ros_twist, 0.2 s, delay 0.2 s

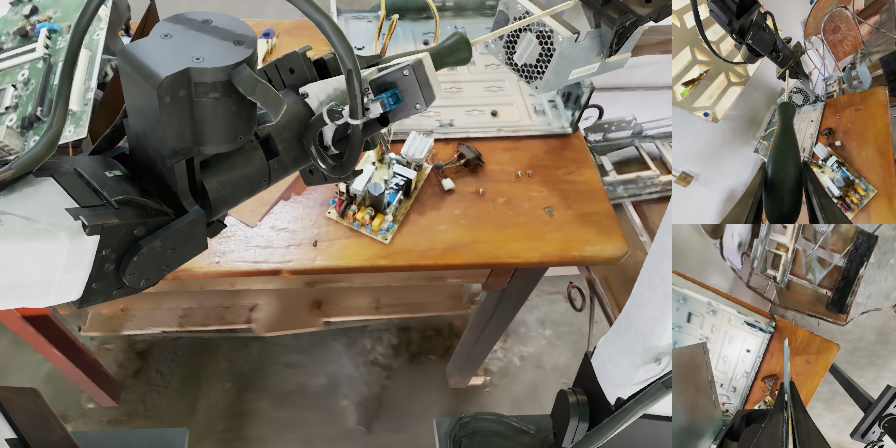R 398 -326 183, 8 -24 -97, -91 -40 2, 3. L 271 -56 242, 67 -73 -15, -58 -39 -71, 33. Camera -82 -1 542, 57 -4 -82, -4 -100 2

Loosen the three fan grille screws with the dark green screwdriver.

right_twist: {linear: {x: 0.000, y: 0.000, z: 0.000}, angular: {x: 0.00, y: 0.00, z: 0.00}}
right_gripper: {position: 0.000}
left_twist: {linear: {x: 0.000, y: -0.029, z: 0.023}, angular: {x: 0.24, y: -0.20, z: 0.05}}
left_gripper: {position: 0.000}
